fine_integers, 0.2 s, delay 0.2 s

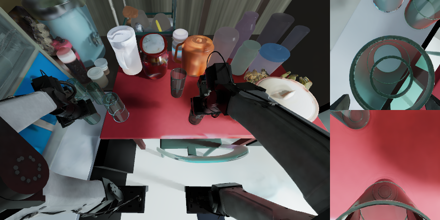R 325 -143 103, 41 8 -91, 10 -99 -4, 57. L 318 379 57, 33 21 -92, 53 -85 -1, 91. Camera 55 -5 553, 50 1 -86, 1 -100 -1
32541,-14284,10310,-30080,-1317,-6491,5668,31785,37911,5734,-28552,-8204,-5733,9141

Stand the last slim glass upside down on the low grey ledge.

32161,-9646,18506,-25234,4249,-6622,1626,31893,33059,16615,-30132,-9913,-8223,9192
